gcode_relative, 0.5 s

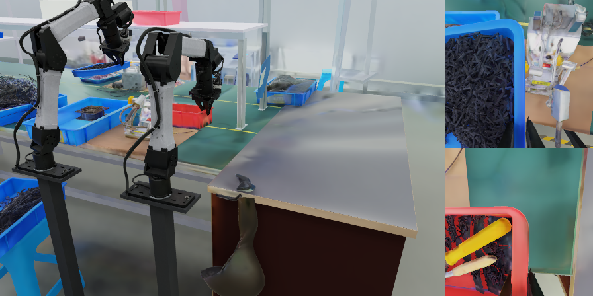R 364 -214 162, 27 9 -96, -4 -99 -10, 12. L 379 167 313, 46 18 -87, 14 -98 -13, 11. Camera -773 -751 556, 85 35 -40, 38 -92 0

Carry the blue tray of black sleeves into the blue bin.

T1 G91 G1 X0.2 Y-1.0 Z0.1 A0.2 B0.2 C-0.3 S0.0
T2 G91 G1 X9.5 Y110.8 Z-59.7 A0.5 B1.3 C29.9 S0.0
